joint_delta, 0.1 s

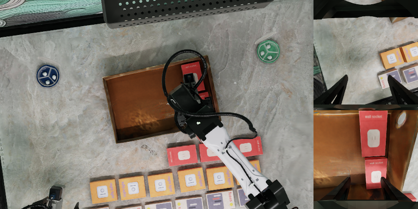R joints 30 132 116 -65 9 27, 434 -82 65, 22 -6 -97, 4 -100 7, 68. L joints 27 55 42 -57 19 41, 205 344 117, 44 -15 -89, -31 -95 1, 90. Camera 406 35 1273, 4 -1 -100, -14 -99 0

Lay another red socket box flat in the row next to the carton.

R494509495491530512501 L500500500500500500501
